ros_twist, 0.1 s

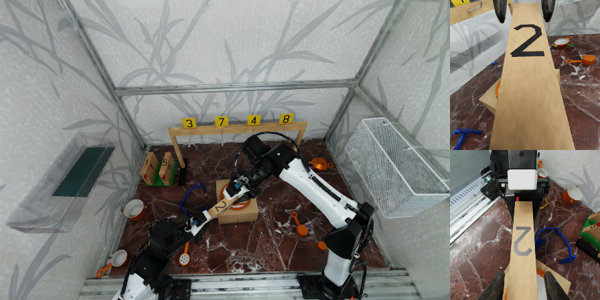R 241 39 272, -25 68 -69, 80 55 25, 39. L 207 123 185, 61 -75 -26, -79 -56 -25, 28. Camera -54 50 869, 65 1 -76, -2 -100 -3

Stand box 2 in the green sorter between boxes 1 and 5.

right_twist: {linear: {x: 0.012, y: -0.031, z: 0.029}, angular: {x: 0.00, y: 0.00, z: 0.00}}
right_gripper: {position: 0.039}
left_twist: {linear: {x: 0.000, y: 0.000, z: 0.000}, angular: {x: 0.00, y: 0.00, z: 0.00}}
left_gripper: {position: 0.000}
